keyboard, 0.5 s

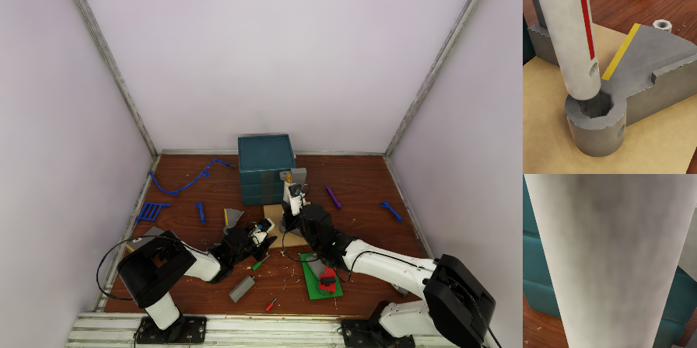R 88 684 450, -36 33 87, 92 -2 39, 22. L 32 803 393, 72 36 59, 62 3 -78, 35. Camera 874, 0 77 64, 100 0 0

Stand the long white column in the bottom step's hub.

R> a1 x22
